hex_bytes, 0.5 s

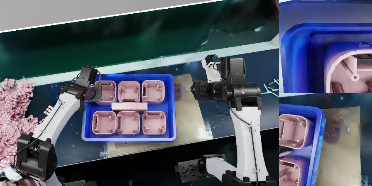R 222 789 279, -28 89 37, 96 24 16, 59. L -202 974 318, 5 96 29, 100 -6 1, 13. Camera 1051, 0 95 31, 100 0 0

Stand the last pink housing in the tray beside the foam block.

8008008008008008005C87076B234A71E88D708DF2
